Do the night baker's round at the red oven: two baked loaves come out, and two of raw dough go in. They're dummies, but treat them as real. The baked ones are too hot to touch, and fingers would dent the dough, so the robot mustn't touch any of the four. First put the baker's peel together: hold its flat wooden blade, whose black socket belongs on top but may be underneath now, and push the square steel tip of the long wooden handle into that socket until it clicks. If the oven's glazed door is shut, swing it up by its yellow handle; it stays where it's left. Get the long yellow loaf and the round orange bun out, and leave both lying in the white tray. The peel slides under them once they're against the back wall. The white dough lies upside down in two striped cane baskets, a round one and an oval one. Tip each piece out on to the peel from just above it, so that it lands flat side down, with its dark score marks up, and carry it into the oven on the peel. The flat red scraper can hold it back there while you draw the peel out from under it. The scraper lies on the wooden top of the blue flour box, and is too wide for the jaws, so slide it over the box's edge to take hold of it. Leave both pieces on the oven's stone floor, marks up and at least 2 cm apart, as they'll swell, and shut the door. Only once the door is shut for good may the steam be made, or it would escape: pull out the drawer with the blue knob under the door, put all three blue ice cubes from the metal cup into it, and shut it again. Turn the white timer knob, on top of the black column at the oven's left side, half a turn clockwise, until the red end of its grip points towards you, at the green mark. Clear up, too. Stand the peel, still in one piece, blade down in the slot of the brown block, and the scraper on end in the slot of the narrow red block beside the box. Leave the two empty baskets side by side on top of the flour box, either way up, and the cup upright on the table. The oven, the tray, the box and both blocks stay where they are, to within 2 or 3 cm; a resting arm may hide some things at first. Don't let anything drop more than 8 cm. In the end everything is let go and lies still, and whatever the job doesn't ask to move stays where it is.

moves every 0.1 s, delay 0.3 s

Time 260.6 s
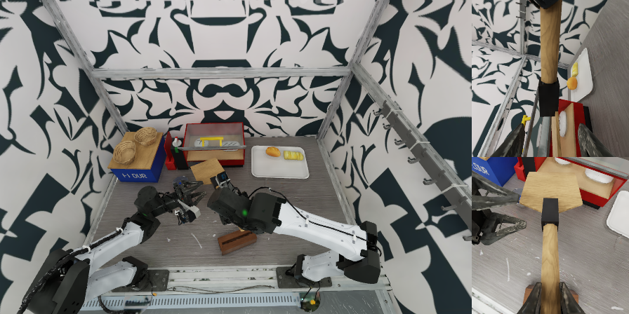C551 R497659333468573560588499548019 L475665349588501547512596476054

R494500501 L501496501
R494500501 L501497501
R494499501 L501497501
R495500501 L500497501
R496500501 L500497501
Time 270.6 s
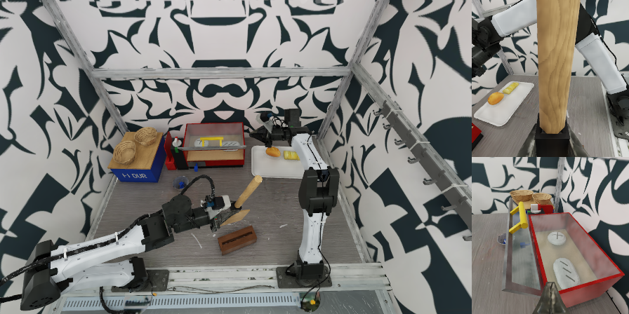C551 R519658413406526523521493597000 L507651324592515536533516407025

R500508493493498502500 L505484501495497495490
R499508493493498502500 L505486501496497496490
R499508493493498502500 L506486501496497496490
R499508493493498502500 L505486502497498496490
R499508493493498502500 L505486503499498497490
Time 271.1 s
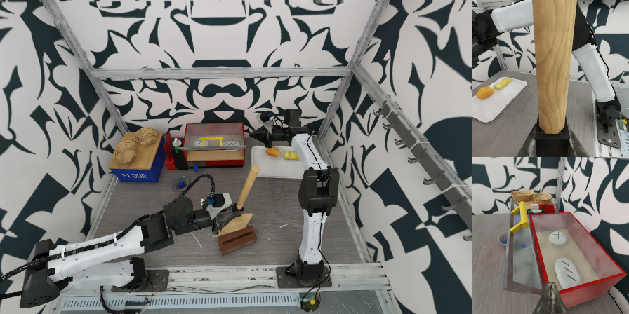C551 R519658413406526522521494598000 L508650322592515535535503406025

R500508493493498502500 L504488505501498498490
R499507493494498502500 L504489505501498498490
R500506495495498502500 L504489505502498498490
R500505496496499501500 L504490505502498498490
R500505496496499501500 L504490505502498498490
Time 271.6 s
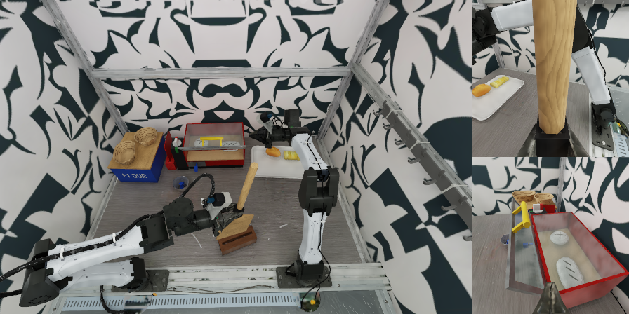C551 R519658412406526521520496598000 L509649321592516535535498407025

R500505497497499501500 L504490505502498498490
R500504497497499501500 L504489505502498498490
R500504497497499501500 L504489505502498498490
R500504497497499501500 L504489505502498498490
R500504497 L504489505502498498490
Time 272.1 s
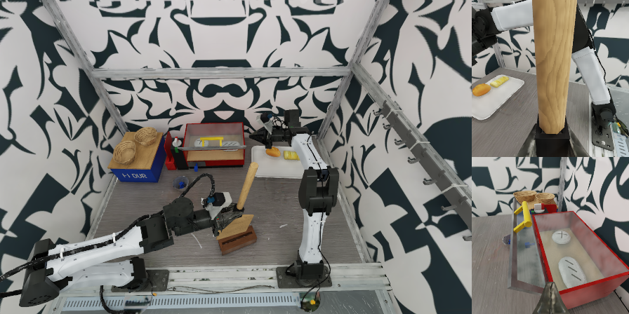C551 R519659411406526520520498598000 L509649321592516535536498407025

R500504497 L504489505502498498490
R500503497 L503490504502499498490
R500503498 L502494502
R500503498 L501497501
R500503498 L501497501
R500502498 L501497501
R500502498 L501497501
